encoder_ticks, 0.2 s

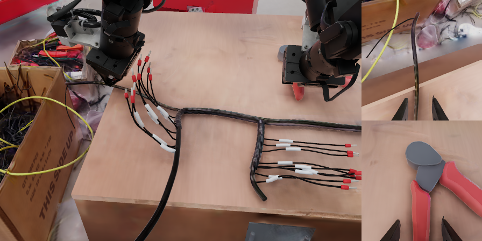R joints 13 118 64 8 12 12, 497 -192 28, 71 -5 -71, -7 -100 1, 48. L joints -19 127 94 -42 -21 -90, 469 174 37, 35 27 -90, 92 -31 26, 28. Camera -38 25 379, 74 3 -67, 4 -100 0
2194,3396,2774,2138,2190,2183,48,1833,3491,3113,1566,1804,1020,28

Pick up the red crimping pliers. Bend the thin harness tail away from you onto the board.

2190,3415,2794,2148,2186,2179,48,1835,3496,3107,1573,1806,1022,26
